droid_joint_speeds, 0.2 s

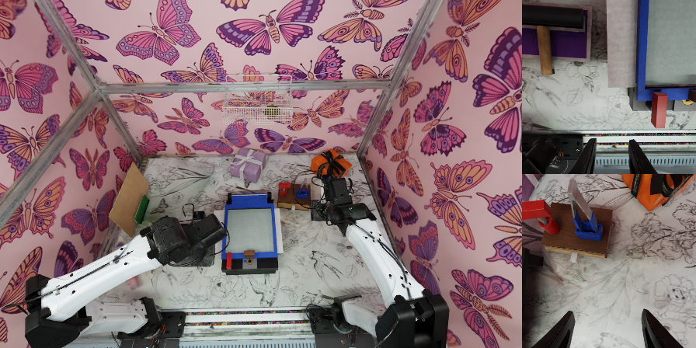R joints 10 70 58 -45 6 7, 316 -267 177, 57 0 -82, 0 -100 0, 60. L joints -59 75 75 -82 -12 -58, 151 127 198, 25 -2 -97, -1 -100 2, 30. Camera -93 -46 888, 63 -1 -78, -2 -100 -1

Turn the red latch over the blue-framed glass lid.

[0.00, 0.00, 0.00, 0.00, 0.00, 0.00, 0.35, -0.01, -0.02, -0.02, 0.02, 0.00, 0.00, 0.68]
